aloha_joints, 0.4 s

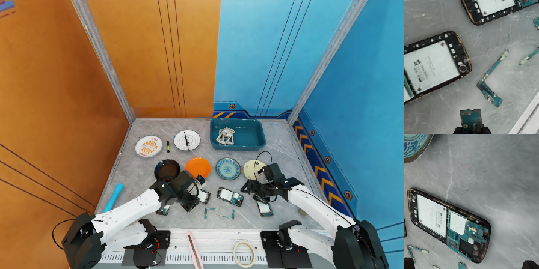R joints 18 63 32 -38 -26 40, 188 -167 62, 17 51 -84, -24 -81 -54, 79. L joints -47 62 38 -40 15 -7, 138 91 90, 11 -49 -87, -71 -65 27, 14. Camera -125 64 874, 65 0 -76, 1 -100 0
[-0.823, 1.084, 0.666, -0.693, 0.268, -0.114, 0.15, 0.307, 1.105, 0.552, -0.658, -0.451, 0.693, 0.86]

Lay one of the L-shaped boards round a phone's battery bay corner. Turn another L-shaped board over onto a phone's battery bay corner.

[-0.649, 1.018, 0.553, -0.335, 0.598, 0.065, 0.08, 0.299, 1.174, 0.474, -0.154, -0.722, 1.019, 0.86]
